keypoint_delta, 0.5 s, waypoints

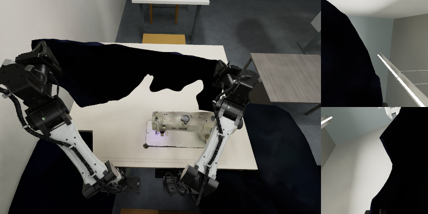R 250 446 486, -12 2 99, -36 93 -6, 9. L -358 318 413, -19 -18 97, -7 -98 -20, 8. Camera 953, 1 85 52, 100 -2 0

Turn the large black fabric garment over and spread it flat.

R500506504492514500498498500 L500499499503505502501489499
